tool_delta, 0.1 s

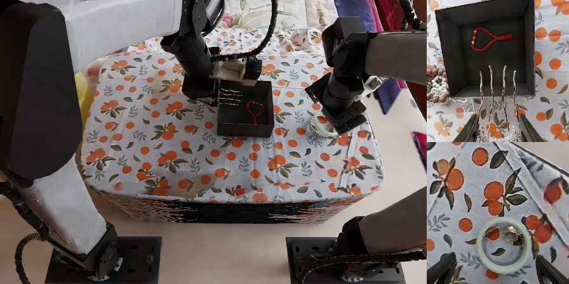R 274 515 346, 22 96 19, 46 7 -89, 87. L 2 460 364, 30 95 8, -12 12 -99, 46. Camera 565, 0 88 47, 100 0 0

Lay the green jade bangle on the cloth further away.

R501507501499501503501 L555487517494500510489
